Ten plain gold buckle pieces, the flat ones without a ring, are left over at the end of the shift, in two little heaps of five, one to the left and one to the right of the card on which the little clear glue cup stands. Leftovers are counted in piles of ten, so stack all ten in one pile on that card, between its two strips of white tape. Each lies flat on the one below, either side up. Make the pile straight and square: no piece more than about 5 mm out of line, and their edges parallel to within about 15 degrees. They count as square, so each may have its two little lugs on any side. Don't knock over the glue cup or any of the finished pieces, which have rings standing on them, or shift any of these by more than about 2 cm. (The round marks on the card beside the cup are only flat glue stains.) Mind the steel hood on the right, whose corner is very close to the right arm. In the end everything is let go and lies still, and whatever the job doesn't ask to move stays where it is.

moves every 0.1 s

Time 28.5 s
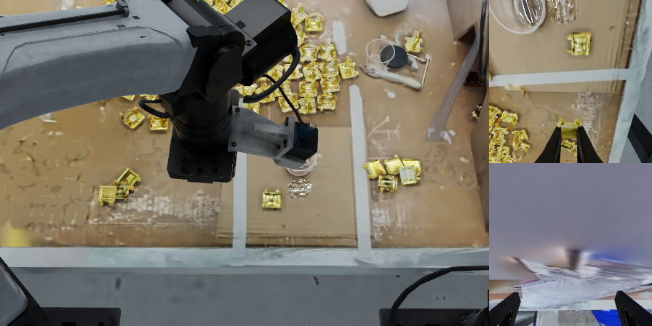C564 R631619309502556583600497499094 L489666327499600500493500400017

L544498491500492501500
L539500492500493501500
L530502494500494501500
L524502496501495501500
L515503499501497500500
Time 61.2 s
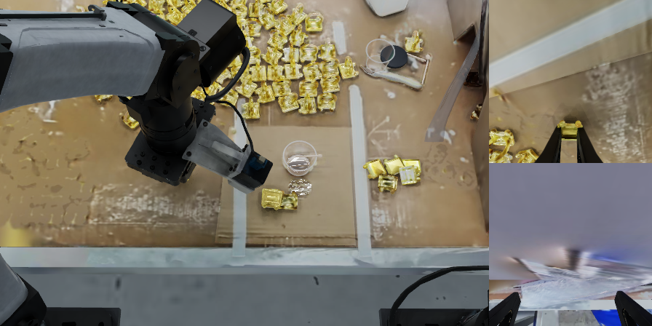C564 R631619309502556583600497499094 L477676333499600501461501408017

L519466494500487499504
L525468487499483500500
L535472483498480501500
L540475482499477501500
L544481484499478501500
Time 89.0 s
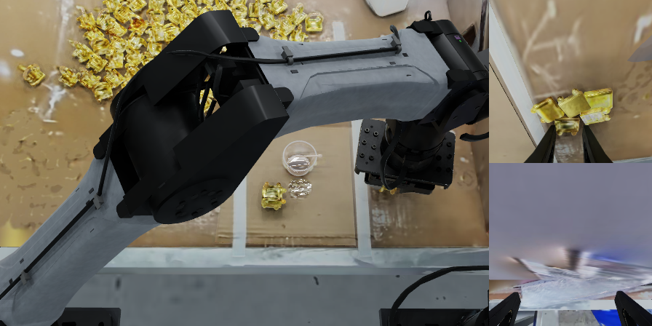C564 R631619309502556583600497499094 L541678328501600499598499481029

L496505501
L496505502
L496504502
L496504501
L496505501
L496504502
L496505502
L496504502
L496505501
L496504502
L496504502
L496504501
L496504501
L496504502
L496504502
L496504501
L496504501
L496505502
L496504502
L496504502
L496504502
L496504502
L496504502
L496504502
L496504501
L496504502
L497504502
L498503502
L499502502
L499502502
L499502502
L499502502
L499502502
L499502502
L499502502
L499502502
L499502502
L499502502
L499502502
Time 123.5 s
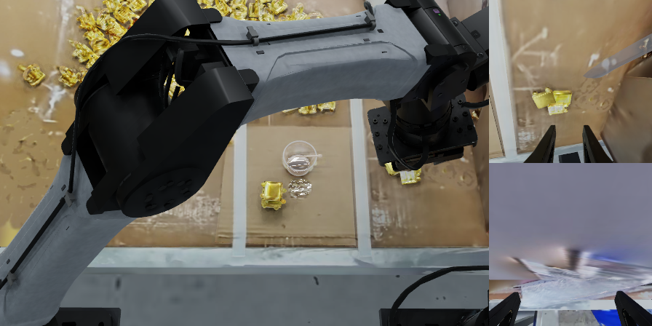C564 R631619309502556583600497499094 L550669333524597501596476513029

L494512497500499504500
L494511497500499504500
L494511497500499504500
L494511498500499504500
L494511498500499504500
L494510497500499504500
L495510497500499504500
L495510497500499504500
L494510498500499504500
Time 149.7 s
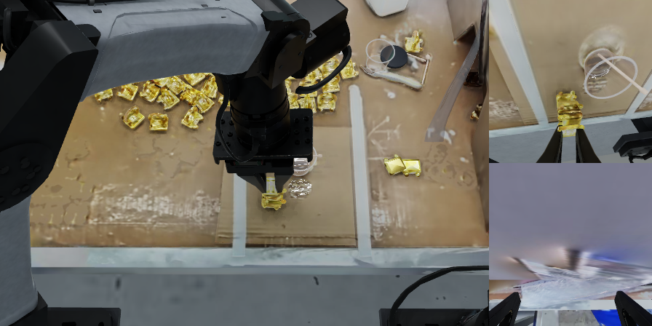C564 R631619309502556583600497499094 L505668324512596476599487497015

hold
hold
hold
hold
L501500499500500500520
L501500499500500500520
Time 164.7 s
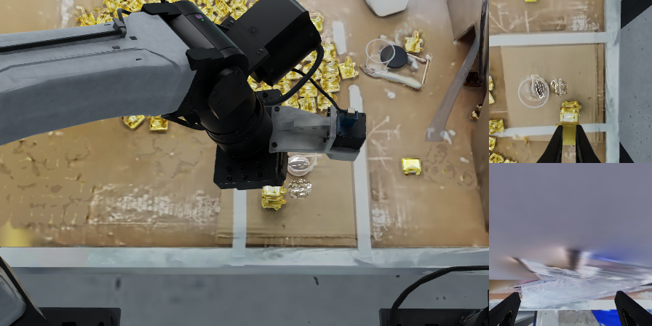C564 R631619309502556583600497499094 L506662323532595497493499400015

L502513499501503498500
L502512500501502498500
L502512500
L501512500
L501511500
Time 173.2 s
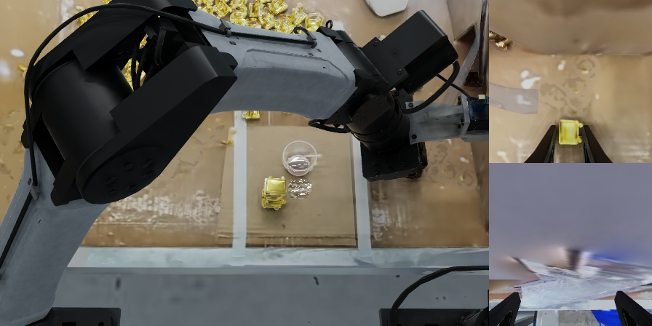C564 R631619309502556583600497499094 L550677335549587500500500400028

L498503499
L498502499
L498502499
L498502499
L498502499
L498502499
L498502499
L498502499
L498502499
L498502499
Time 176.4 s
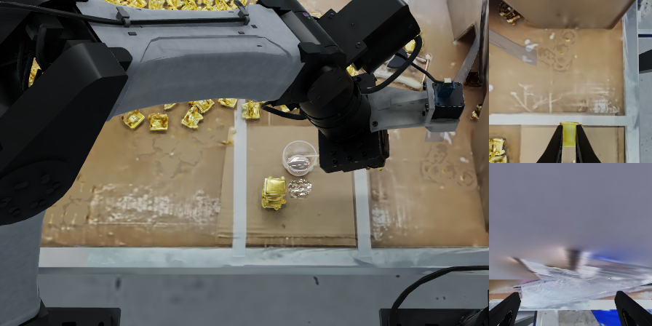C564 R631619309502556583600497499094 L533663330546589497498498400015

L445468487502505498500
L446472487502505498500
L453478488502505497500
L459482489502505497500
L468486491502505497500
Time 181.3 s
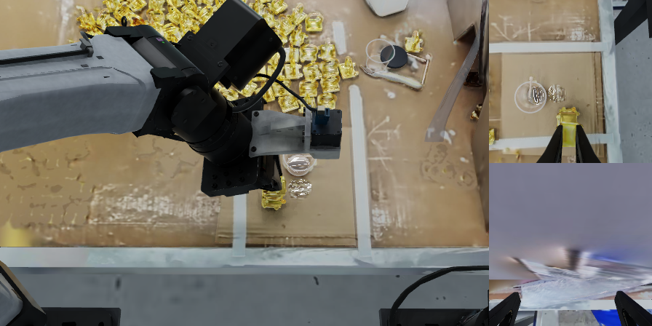C564 R631619309502556583600497499094 L506663323548588496494498400015

L504504503502501498500
L504505502
L502505501
L501505500
L501504500
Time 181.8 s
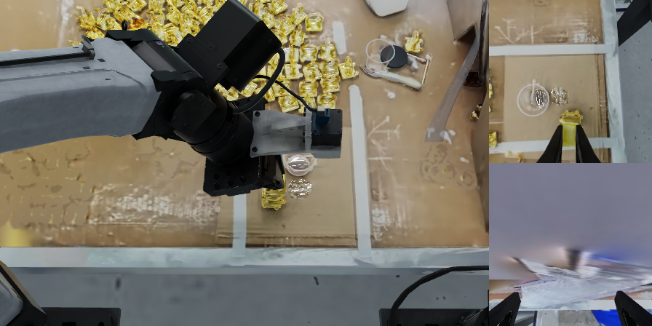C564 R631619309502556583600497499094 L507664324549587497494500400015

L501503500
L501503500
L501503499
L501503499
L501503499
L501503499
L501503499
L500503500
L500502500
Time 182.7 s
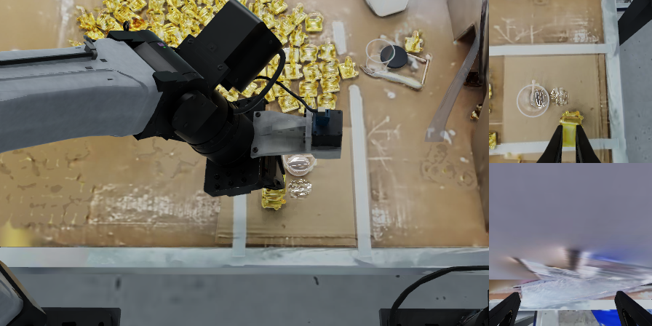C564 R631619309502556583600497499094 L507664324549587497494500400015

hold
hold
hold
L500500499500501500521
L500500499500500500521
L500500500500500500513
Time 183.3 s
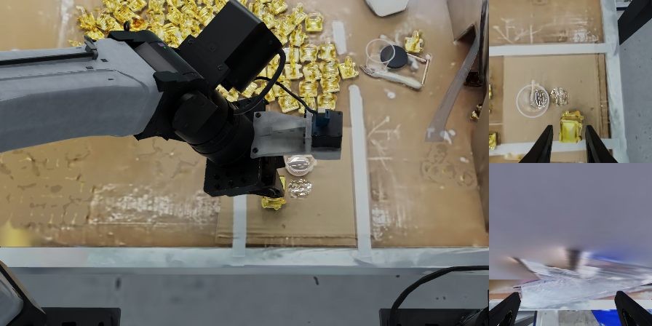C564 R631619309502556583600497499094 L507665324549587497494500400035

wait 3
L503488502501500498500
L506475505502500497500
L502466503502500500500
L498457502502500503500
L484459498501500508500
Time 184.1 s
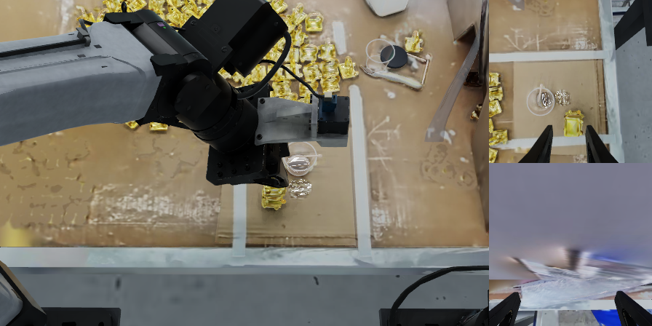C564 R631619309502556583600497499094 L508658325549587497493500400035

L470466494500500513500
L459475491500500515500
L453480490500500516500
L455484493501499513500
L460486496502499510500
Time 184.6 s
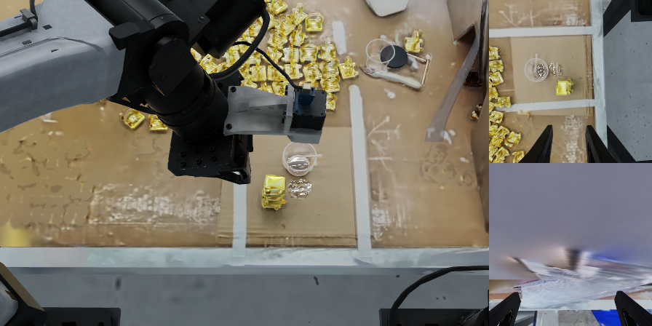C564 R631619309502556583600497499094 L496650322537593495493498400035

L471490498502500507500
L479493498502500505500
L487495498502500503500
L490495499502500503500
L491495499
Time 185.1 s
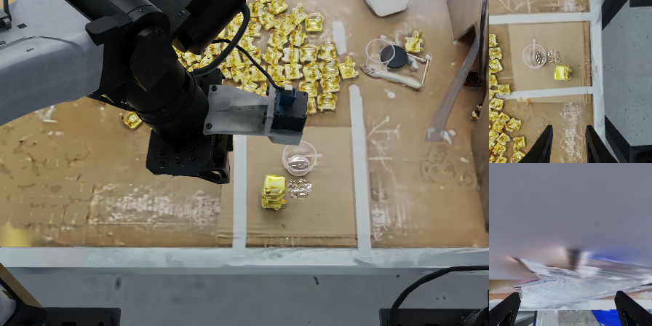C564 R631619309502556583600497499094 L492649321534594495492498400035

L491496499
L492496500
L493495500
L493495500
L493495500
L493495500
L493495500
L493495500
L494496501
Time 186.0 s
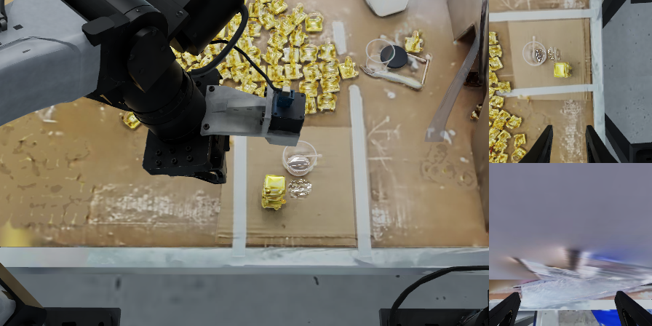C564 R631619309502556583600497499094 L491649321532595496492499400035

L496496501
L498498501
hold
L500498501
L500498501
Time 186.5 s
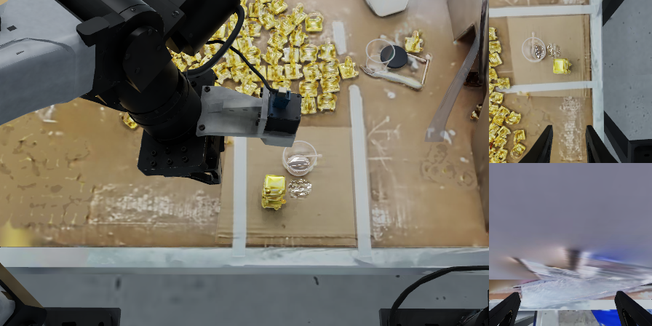C564 R631619309502556583600497499094 L490649321531595496493499400035

L501498501
L501498501
L501498501
L501498501
L501498501
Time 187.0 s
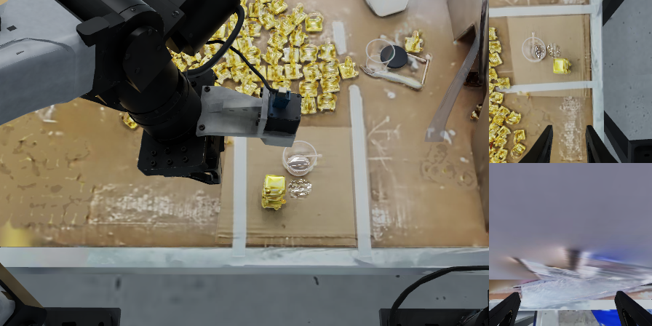C564 R631619309502556583600497499094 L490649321531595496493499400035

L501498501
L501498501
L501498501
L501498501
hold
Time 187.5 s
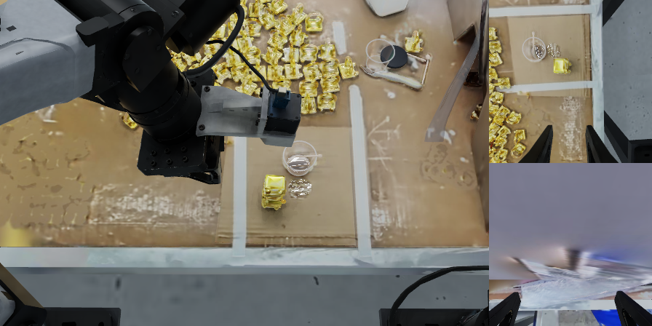C564 R631619309502556583600497499094 L490649321531595497493499400035

L501499501
done
